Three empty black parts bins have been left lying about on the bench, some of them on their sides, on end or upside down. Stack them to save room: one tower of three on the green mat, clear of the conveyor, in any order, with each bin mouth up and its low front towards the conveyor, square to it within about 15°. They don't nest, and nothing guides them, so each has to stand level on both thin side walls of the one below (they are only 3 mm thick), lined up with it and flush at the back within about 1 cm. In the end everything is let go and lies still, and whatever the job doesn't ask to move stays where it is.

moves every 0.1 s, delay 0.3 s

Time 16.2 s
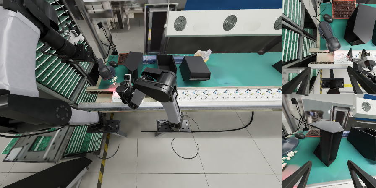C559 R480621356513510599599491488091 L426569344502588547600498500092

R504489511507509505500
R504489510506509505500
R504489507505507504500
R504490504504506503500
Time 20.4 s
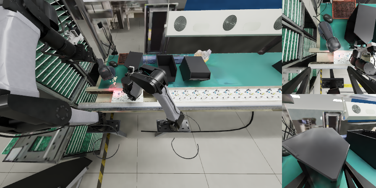C559 R486619376527500596596501473066 L426569344502588547600498500092

R497505499
R497505499
R498505499
R498504499
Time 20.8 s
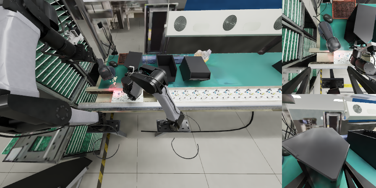C559 R486619376526501597597502474066 L426569344502588547600498500092

R498505499
R498505499
R498505499
R498504499
R498504499
R498496499
R498487499
R501475495500498502490
R504463491501498505490
R513453484504496512490
R522442480508497520490
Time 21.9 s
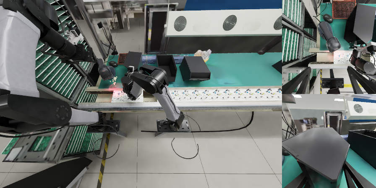C559 R485619376524502597597501476066 L426569344502588547600498500092

R530436482511498527490
R533431487514500533490
R537432496515500536490
R540433503516501538490
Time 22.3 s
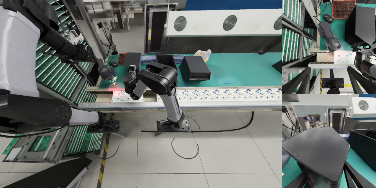C559 R487615372516508598599503484066 L426569344502588547600498500092

R540438506516500538460
R535441506516497538460
R533444505516496537473
R540446506515498535481
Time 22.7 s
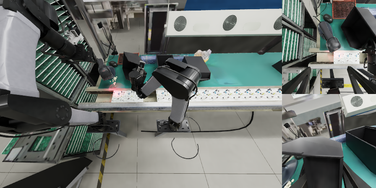C559 R499605372513508599595528485041 L426569344502588547600498500092

R543454505513498533500
R500500500500500500500
R500500500500500500500
R496500499500501497500
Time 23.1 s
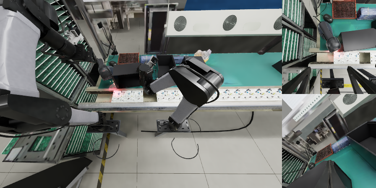C559 R508595376506503600581559493000 L426569344502588547600498500092

R510482501505504501500
R512475501508506502500
R511472500509506502500
R511472500509507503500
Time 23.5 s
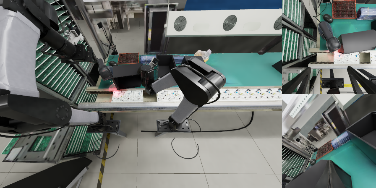C559 R507601376501511599580560493000 L426569344502588547600498500092

R512471500509507503500
R521467499507505501500
R530462497505504498500
R541464496501503495500
R541477494495500491500
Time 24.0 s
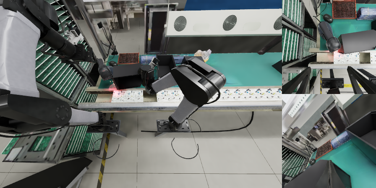C559 R508601376501511599580560493000 L426569344502588547600498500092

R537494494490497489500
R535504494486495488500
R534508493485494487500
R534507493485494488500
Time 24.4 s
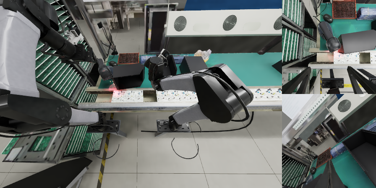C559 R522586376507505600579561491000 L426569344502588547600498500092

R523504494488493490500
R522502494489493491540
R525500494490493492540
R534497493490494491525
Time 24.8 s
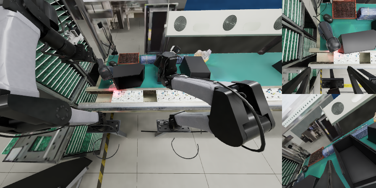C559 R537586375509517598584552484000 L426569344502588547600498500092

R525494494493494493500
R522495493493493493500
R524497492492492493500
R533497490491493492500
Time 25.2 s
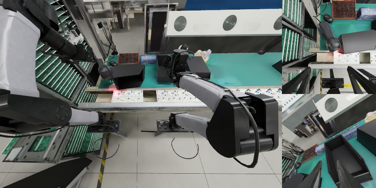C559 R549588373509528595587544479039 L426569344502588547600498500092

R525493492494493493500
R522494491494492493500
R523496490494491493500
R532495489493493493500
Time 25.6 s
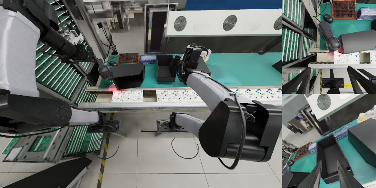C559 R561589370510538592589538475039 L426569344502588547600498500092

R524494492495493493500
R522497493494492493500
R525503492493491494500
R534505490491492494500
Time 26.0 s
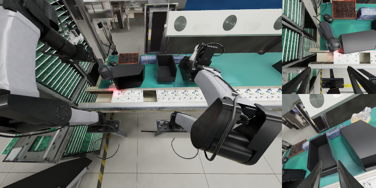C559 R573589366510545589591532473039 L426569344502588547600498500092

R525504493493492494500
R522504493493491494500
R525505492493491494500
R534505490492492494500
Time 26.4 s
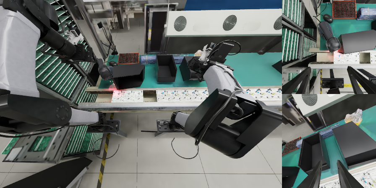C559 R584589362511551585593526473039 L426569344502588547600498500092

R527504492494492495500
R524506492494491495500
R525508491494491495500
R533509489493491495500
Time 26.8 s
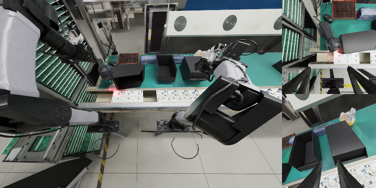C559 R595591358511557581594520473039 L426569344502588547600498500092

R526507492494492496500
R525510494494491496500
R526512494494490496500
R534516493493491497500
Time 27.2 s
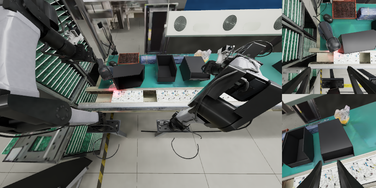C559 R606593354511563577596515474039 L426569344502588547600498500092

R527514494495492497500
R523517496495491498500
R520517498495491498500
R523517500495491498500
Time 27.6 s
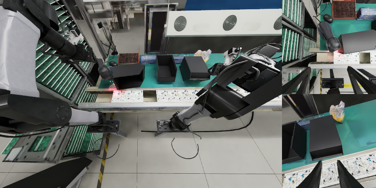C559 R618596351511568573597509477039 L426569344502588547600498500092

R520518500496492499500
R515516501497493499500
R510514501497493500500
R508512503498494500500
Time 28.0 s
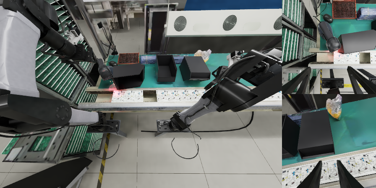C559 R626600349509571569598506481039 L426569344502588547600498500092

R507512503498495501500
R506512502498495501500
R506512502498496501500
R506512502498496501500
